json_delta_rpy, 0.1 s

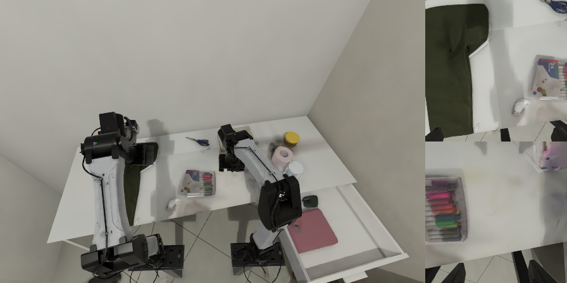R 309 -103 163, 13 0 -99, -2 -100 0, 58. L 272 248 321, 48 2 -88, 2 -100 -2, 95. Camera -122 0 883, 64 -3 -77, -3 -100 2

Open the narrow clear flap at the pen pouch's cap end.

{"right": {"position": {"x": 2.1, "y": 8.8, "z": -9.4}, "rotation": {"roll": -0.1, "pitch": 1.1, "yaw": -0.2}, "grip": 0.53}}
